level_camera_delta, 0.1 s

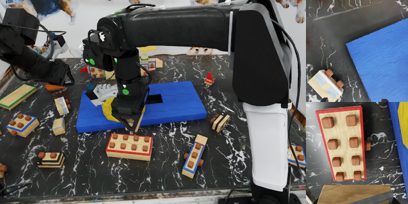R -47 383 361, 5 100 -4, 21 3 98, 63. L -282 366 509, 23 82 53, 96 -8 -28, 51. Camera 505, 0 67 74, 100 0 0

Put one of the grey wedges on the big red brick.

R495510495503493505460 L500500500500500500501
